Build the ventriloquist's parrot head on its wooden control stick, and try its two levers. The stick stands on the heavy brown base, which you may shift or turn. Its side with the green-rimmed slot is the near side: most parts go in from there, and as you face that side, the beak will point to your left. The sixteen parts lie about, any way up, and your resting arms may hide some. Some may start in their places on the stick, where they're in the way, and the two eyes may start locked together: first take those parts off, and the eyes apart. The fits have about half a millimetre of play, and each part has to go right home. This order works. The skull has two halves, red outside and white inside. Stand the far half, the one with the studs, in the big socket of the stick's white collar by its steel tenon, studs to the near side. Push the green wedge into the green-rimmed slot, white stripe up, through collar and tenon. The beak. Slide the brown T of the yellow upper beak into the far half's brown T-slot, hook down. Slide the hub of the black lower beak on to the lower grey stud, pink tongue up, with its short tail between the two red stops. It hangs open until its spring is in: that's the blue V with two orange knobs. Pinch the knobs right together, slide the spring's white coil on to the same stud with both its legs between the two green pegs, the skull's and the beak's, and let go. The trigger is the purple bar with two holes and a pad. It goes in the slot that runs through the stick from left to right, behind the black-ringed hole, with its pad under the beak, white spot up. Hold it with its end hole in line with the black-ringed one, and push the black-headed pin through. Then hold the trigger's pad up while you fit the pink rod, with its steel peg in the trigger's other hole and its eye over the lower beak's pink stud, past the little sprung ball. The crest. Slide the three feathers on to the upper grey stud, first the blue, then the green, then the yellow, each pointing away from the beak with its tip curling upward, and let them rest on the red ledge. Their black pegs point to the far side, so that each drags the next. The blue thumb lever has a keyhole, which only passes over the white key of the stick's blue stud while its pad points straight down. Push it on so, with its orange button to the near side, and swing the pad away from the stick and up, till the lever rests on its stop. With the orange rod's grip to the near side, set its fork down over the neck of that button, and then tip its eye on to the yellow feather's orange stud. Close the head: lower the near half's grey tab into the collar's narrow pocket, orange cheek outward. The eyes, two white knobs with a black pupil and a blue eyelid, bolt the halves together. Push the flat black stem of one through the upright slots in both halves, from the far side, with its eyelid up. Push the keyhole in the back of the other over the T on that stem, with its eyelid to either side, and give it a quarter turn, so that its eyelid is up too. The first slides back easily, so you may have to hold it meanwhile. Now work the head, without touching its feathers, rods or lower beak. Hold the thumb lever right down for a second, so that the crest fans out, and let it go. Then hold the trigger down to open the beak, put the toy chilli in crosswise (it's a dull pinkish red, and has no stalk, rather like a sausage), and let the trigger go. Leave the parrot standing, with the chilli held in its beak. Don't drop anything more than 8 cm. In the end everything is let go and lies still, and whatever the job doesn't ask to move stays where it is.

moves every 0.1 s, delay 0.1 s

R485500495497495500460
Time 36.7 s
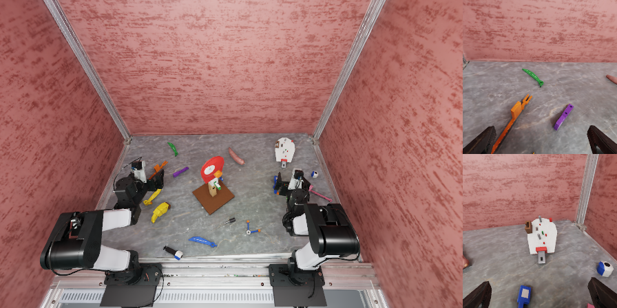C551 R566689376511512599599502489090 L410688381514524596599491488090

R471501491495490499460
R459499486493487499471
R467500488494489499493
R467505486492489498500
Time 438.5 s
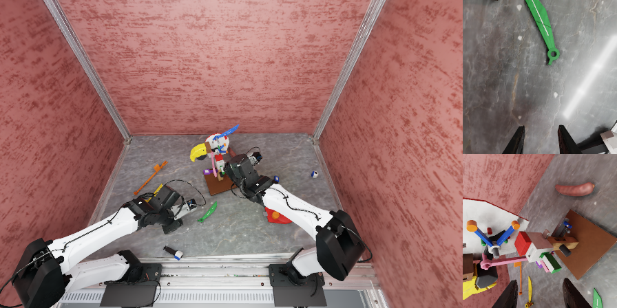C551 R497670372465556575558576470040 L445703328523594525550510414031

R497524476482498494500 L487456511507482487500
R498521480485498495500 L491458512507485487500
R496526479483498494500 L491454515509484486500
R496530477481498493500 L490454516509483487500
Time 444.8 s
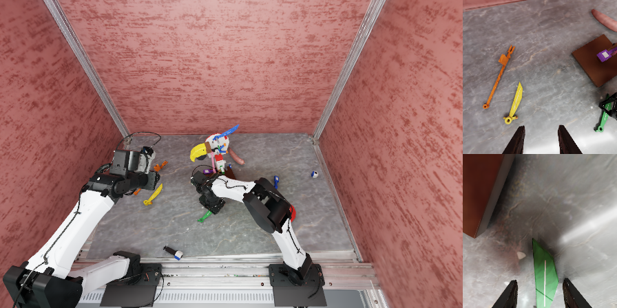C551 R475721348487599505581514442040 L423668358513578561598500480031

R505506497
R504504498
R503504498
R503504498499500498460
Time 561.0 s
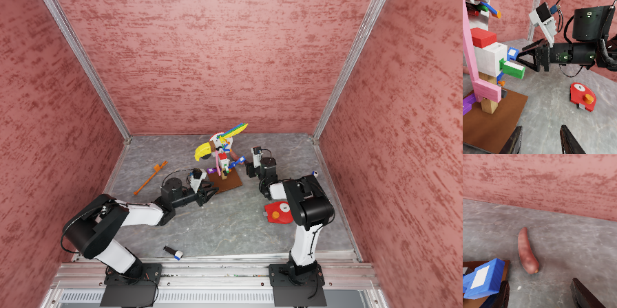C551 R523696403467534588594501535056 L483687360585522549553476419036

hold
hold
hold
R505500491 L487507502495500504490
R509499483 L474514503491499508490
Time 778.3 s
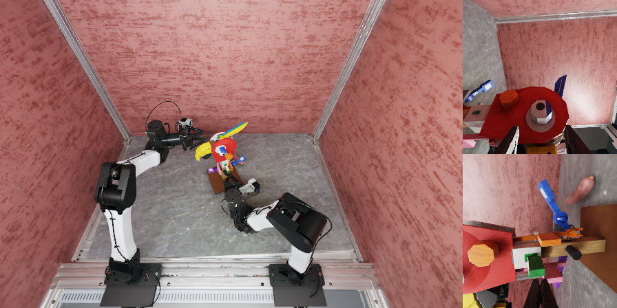C551 R497686374483514598504599487000 L470655403599498515499400494044

R493495508
R494494507502500502500
R495495506
R496495506
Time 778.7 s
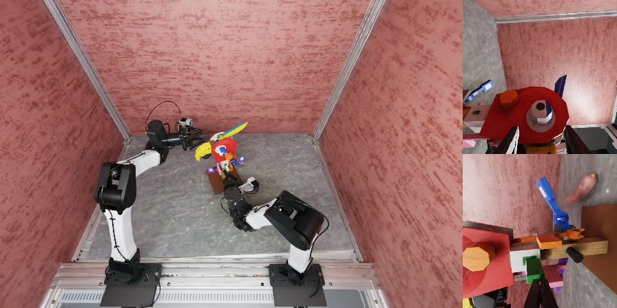C551 R496686375483514598504599487000 L470655403599498515499400494044

R496494506
R497493506
R496494506
R496495506
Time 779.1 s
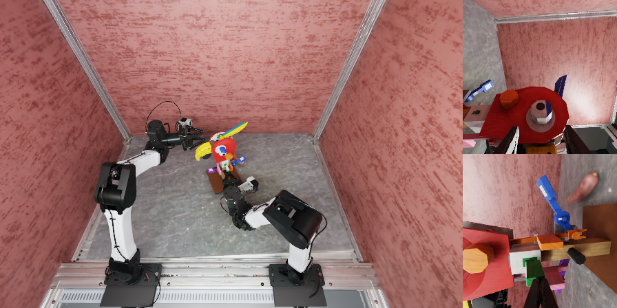C551 R495686376483513598504599487000 L470655403599498515499400494044

R496496506
R496496507
R496496507
R496496508
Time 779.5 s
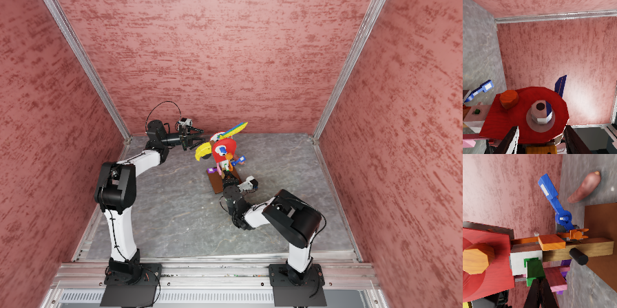C551 R495686377483513598503599488000 L470655403599498515499400494044

R500500500
hold
R500500499
hold
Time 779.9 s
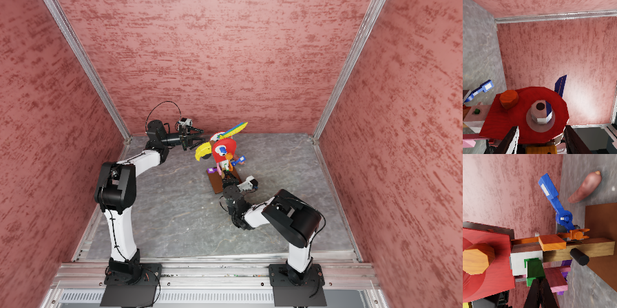C551 R495686377483512598503599488000 L470655403599498515499400494044

hold
R505502494498496498500
R510504489496493497500
R512505491493490496500
R510500496493488497500
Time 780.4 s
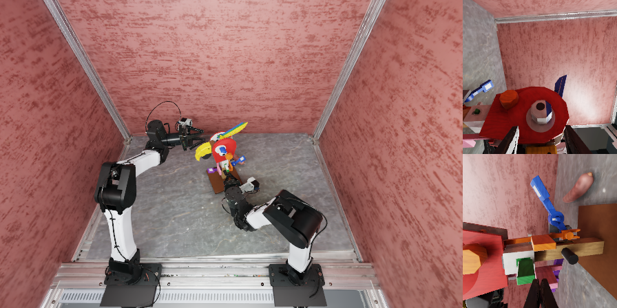C551 R497689375480516597505599485000 L470655403599498515499400494044

R505500500492487497500
R504507498490485495500
R503509500489484495500
R504508503489484496500
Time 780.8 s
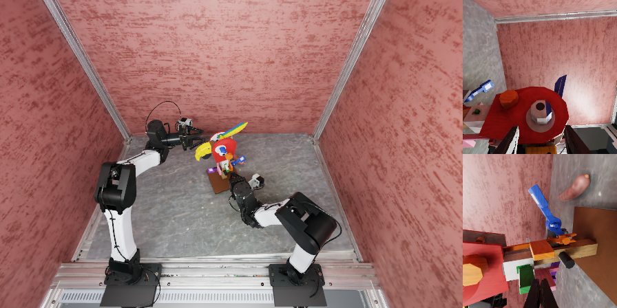C551 R501688377471522593508597479000 L470655403599498515499400494044

R504505505489484497500
R502502506489484498500
R503490514495489499500
R506480520500494500500
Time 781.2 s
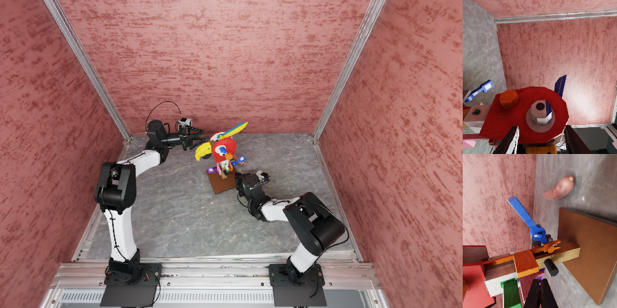C551 R505692380462534586513594468000 L470655403599498515499400494044

R508476523503498501500
R509477523503499501500
R508482520503500500500
R505488518
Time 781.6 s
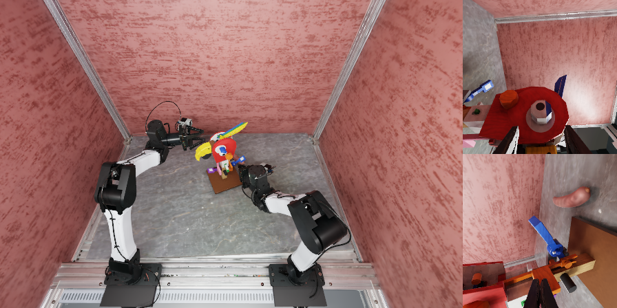C551 R509686387460532586511595470000 L470655403599498515499400494044

R502494515
R501497514500500499500
R501496512
R501495511
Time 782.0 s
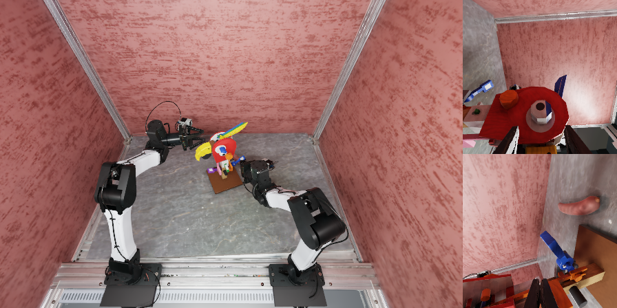C551 R510685392461531587511595471000 L470655403599498515499400494044

R501494511
R501493512502500499500
R501494512
R500495508
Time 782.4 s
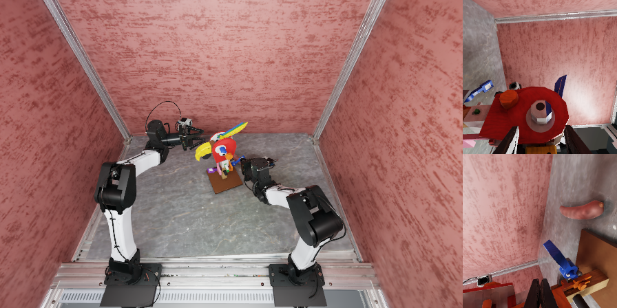C551 R511685395461531587511595471000 L470655403599498515499400494044

R499493506
R498492504
R498492504
R499493503
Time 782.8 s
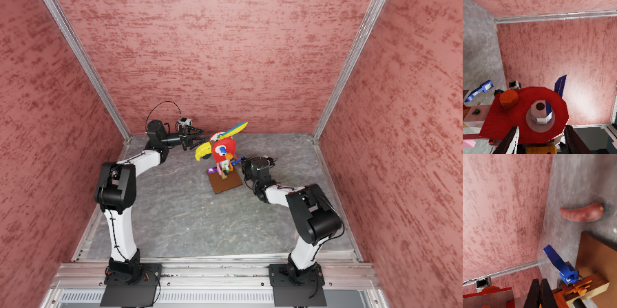C551 R511686396462531587511595471000 L470655403599498515499400494044

R499493503
R499495503
R499496502
hold
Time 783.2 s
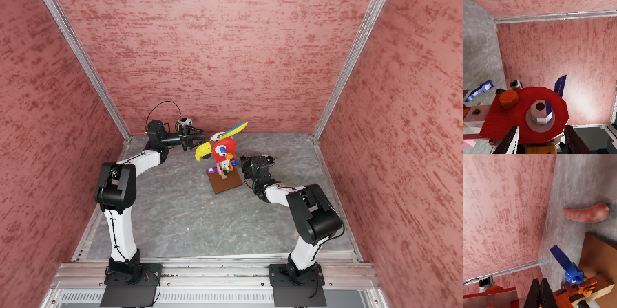C551 R511684397461530587511595472000 L470655403599498515499400494044

hold
hold
hold
hold
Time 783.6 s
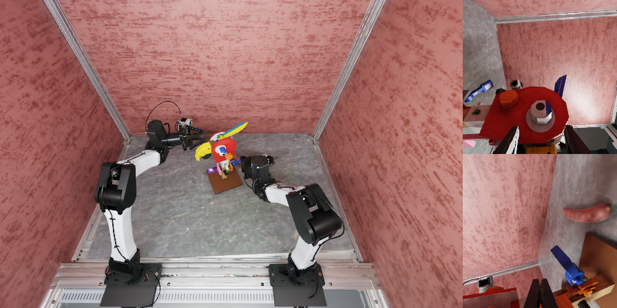C551 R511684397461531587512595472000 L470655403599498515499400494044

hold
R499506505500501500500
R498512511
R498517513
R499518512
R503513509
R505509508503501502500
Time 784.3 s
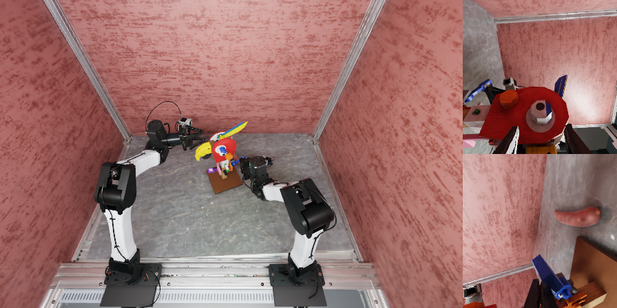C551 R510690399462534586513594469000 L470655403599498515499400494044

R506511507503501502500
R507514505
R505518503
R505520500
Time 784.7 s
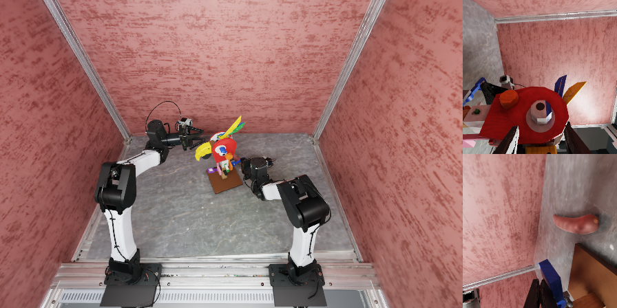C551 R512694402462531587512595471000 L470655403599498515499400494044

R502521498
R500521495
R499519494
R500516493
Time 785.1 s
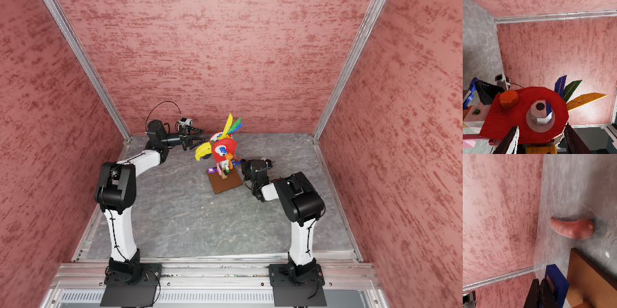C551 R512698403462530588511595472000 L470655403599498515499400494044

R499516493
R499517493
R499520493
R500522493
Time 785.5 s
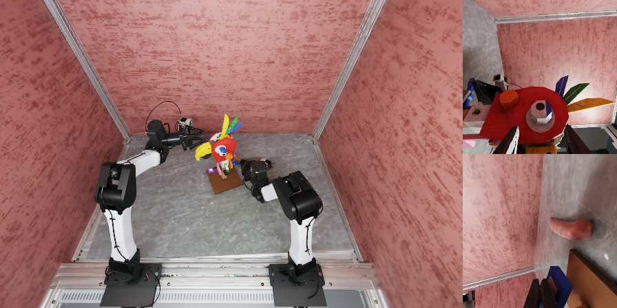C551 R512699404462528588510596474000 L470655403599498515499400494044

R501521492497500498500
R501517492497500498500
R501514492
R501512493
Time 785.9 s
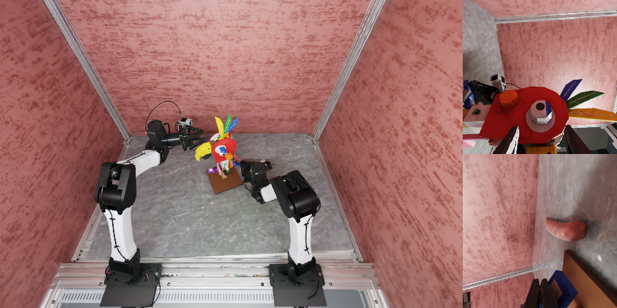C551 R512702403462529588511596473000 L470655403599498515499400494044

R501512493
R501513493
R500512494
R500511495
